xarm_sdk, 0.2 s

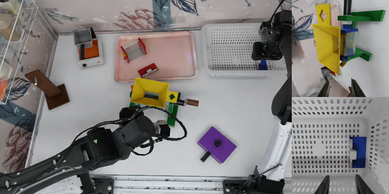R 526 -397 91, 30 0 -95, -2 -100 -1, 41. L 222 95 238, 75 -14 -65, -64 10 -76, 33. Camera -11 7 905, 40 8 -91, 2 -100 -8
right.set_servo_cartesian([525.7, -397.1, 91.3, -179.7, -17.6, -1.0])
right.set_gripper_position(368)
left.set_servo_cartesian([222.0, 94.8, 238.1, -130.7, -1.0, -99.6])
left.set_gripper_position(301)

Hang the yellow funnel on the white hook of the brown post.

right.set_servo_cartesian([525.7, -398.0, 85.0, -179.9, -17.0, -1.0])
right.set_gripper_position(360)
left.set_servo_cartesian([229.8, 79.6, 236.1, -130.7, -0.5, -101.8])
left.set_gripper_position(292)
